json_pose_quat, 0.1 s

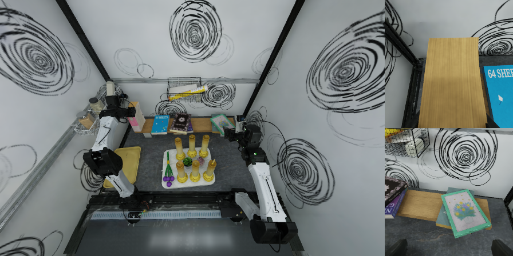R 335 -279 347, 93 17 -33, 18 -98 0, 90. L 514 389 309, 78 5 -62, 3 -100 -5, 52. Camera -110 -40 885, 63 -1 -78, -1 -100 0
{"right": {"position": [0.335, -0.279, 0.347], "rotation": [0.052, -0.813, -0.072, -0.576], "gripper": 0.090}, "left": {"position": [0.514, 0.389, 0.309], "rotation": [0.027, -0.900, -0.003, -0.436], "gripper": 0.052}}

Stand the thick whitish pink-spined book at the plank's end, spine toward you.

{"left": {"position": [0.519, 0.392, 0.307], "rotation": [0.028, -0.900, -0.003, -0.436], "gripper": 0.038}}
